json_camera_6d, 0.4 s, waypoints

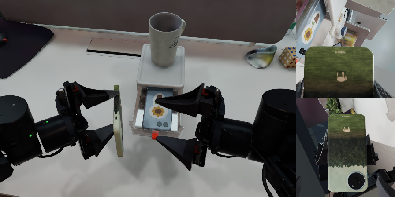R 27 43 389, -92 -18 34, 4 83 55, 87. L -70 25 441, 82 -31 47, -1 -84 -54, 74. Camera 601, 0 -59 -81
{"right": {"position": [0.027, 0.043, 0.389], "rotation": [0.383, -0.521, 0.763, 0.039, 0.834, 0.550], "gripper": 0.087}, "left": {"position": [-0.070, 0.025, 0.441], "rotation": [-0.568, -0.439, 0.697, -0.012, -0.842, -0.540], "gripper": 0.074}}

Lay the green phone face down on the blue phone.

{"right": {"position": [-0.049, 0.040, 0.417], "rotation": [0.349, -0.538, 0.767, 0.028, 0.824, 0.566], "gripper": 0.088}, "left": {"position": [-0.071, 0.024, 0.440], "rotation": [-0.568, -0.438, 0.696, -0.014, -0.841, -0.541], "gripper": 0.055}}
